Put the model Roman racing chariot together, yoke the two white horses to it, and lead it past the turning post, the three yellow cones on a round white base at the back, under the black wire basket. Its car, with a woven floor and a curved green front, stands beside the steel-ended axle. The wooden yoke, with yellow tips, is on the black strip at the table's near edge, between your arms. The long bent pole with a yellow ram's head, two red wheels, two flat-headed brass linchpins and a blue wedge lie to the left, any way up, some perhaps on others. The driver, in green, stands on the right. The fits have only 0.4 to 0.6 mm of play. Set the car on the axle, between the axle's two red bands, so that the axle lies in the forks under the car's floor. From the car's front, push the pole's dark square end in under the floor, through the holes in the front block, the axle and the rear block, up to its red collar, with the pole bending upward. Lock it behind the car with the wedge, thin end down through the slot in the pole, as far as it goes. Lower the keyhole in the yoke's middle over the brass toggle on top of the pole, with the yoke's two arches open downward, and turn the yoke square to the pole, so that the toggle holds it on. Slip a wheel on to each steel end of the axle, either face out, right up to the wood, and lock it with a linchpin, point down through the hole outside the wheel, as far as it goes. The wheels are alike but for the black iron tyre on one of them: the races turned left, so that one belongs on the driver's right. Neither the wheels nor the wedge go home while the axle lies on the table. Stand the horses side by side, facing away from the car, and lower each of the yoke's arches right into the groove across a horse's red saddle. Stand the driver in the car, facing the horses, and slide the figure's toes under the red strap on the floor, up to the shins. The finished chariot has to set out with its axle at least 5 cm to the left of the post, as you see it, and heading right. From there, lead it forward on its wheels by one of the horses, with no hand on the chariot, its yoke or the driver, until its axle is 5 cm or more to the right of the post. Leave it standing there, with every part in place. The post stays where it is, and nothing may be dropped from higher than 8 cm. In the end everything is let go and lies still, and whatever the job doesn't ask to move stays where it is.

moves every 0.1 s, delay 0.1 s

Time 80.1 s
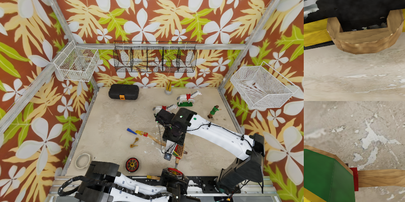C551 R527666307494600498408495539004 L531681276527572564407501538077

L501497499
L501497499
L500497499
L500497499
L500497499
L500497499
L500497499
L501497500
L501497500
L500498500
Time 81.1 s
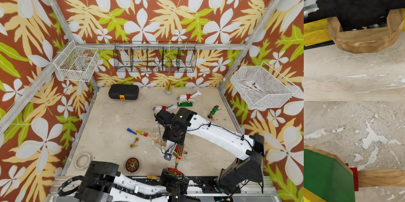C551 R527666307494600498408496539004 L531681276527572564408501538077

hold
hold
hold
hold
L500500500500499501517
L500500500500499501517
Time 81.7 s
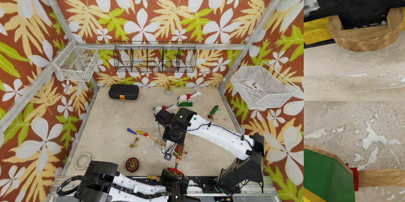C551 R527666307494600498408496539004 L531681276528572564408502538077

L501499500500499500516
hold
L502499500
L502499500
hold
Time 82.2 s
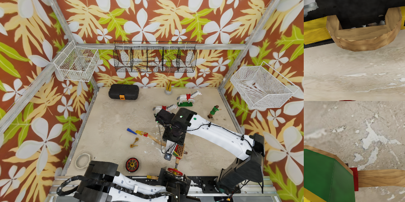C551 R527666307494600498408496539004 L531680276527572564408501538093

hold
L496502494
L492502489500498501500
L490502485
L490502482
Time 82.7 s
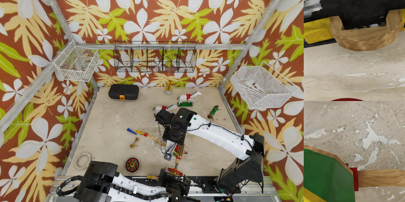C551 R527666307494600498408496539004 L530680274527572564407502537093

L493503485501500500500
L496503489501501501500
L497503495
L498503499
L498503500502500501468
